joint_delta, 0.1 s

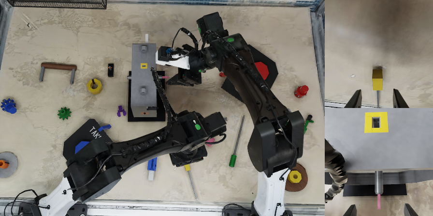R joints 20 122 109 -57 -41 -64, 408 -31 161, -1 70 -71, 100 3 1, 57. L joints -62 129 105 -68 11 -79, 173 -87 49, -19 -6 -98, 30 -95 0, 34. Camera 33 -11 1002, 30 0 -95, 3 -100 1

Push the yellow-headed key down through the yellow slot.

R500500500500500500501 L492509475534509493499
